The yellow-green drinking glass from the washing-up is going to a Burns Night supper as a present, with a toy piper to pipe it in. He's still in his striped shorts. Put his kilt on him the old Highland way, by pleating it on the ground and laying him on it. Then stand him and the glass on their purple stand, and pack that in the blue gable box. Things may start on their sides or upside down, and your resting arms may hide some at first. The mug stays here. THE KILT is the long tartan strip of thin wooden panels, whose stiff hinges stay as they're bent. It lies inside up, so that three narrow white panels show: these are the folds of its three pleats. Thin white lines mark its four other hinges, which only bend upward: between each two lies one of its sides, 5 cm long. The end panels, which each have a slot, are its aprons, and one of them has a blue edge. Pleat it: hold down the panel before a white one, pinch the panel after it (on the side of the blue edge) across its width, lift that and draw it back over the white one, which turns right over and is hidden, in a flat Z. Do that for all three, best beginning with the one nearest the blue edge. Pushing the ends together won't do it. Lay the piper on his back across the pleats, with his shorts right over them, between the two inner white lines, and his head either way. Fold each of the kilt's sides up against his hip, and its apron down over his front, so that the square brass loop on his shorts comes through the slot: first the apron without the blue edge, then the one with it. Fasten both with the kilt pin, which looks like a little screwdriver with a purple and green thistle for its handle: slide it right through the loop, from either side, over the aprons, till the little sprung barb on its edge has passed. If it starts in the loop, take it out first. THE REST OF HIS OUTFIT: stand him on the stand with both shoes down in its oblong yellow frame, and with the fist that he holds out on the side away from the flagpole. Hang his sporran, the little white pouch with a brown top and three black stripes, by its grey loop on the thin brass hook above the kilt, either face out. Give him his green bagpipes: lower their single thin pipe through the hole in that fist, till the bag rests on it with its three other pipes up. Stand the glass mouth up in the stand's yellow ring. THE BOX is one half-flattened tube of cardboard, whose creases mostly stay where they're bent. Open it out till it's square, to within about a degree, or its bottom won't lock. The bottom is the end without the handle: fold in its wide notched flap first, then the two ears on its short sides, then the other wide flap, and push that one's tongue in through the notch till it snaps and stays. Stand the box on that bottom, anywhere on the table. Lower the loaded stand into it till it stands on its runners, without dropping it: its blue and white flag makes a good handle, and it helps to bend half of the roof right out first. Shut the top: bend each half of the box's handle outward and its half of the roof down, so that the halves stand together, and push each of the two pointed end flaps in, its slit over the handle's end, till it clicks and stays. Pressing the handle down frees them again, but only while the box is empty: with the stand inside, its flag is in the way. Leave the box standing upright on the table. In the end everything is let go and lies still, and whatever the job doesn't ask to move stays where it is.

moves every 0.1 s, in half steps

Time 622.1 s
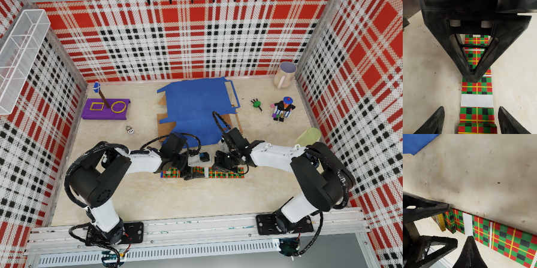C558 R511709335443582504582557495000 L502710336574567504502503400065

R515546487495502490500 L487532483492506503500
R519546485493502488500 L485536483490506503500
R521542483493502488500 L487538483490506501500
R523542481493502486500 L487532483492504501500
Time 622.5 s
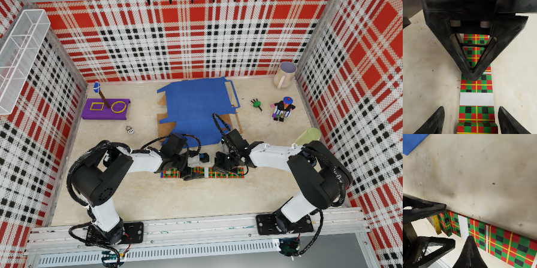C558 R511711335443582503582557493000 L502712336574568503502502400065

R523544477493502486500 L489526483492504501500
R523546477491500485500 L489524483492504501500
R523542479493500486500 L487524483492504501500
R519536481493500488500 L487524483492504501500
